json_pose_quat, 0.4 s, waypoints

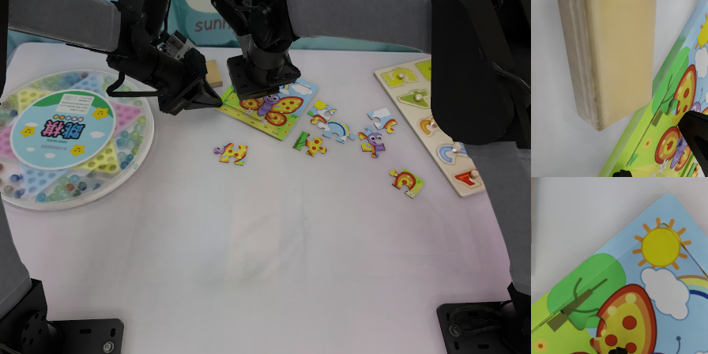R 422 22 18, 34 9 -93, 30 -96 2, 0. L 403 97 17, 15 -66 -74, 14 -73 67, 0. Camera -61 44 533, 50 -5 -86, -5 -100 3
{"right": {"position": [0.422, 0.022, 0.018], "rotation": [0.020, -0.972, -0.148, -0.180], "gripper": 0.000}, "left": {"position": [0.403, 0.097, 0.017], "rotation": [0.359, 0.928, 0.093, 0.044], "gripper": 0.000}}

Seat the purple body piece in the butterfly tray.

{"right": {"position": [0.422, 0.025, 0.026], "rotation": [0.038, -0.961, -0.208, -0.180]}, "left": {"position": [0.402, 0.099, 0.013], "rotation": [0.347, 0.932, 0.099, 0.036]}}
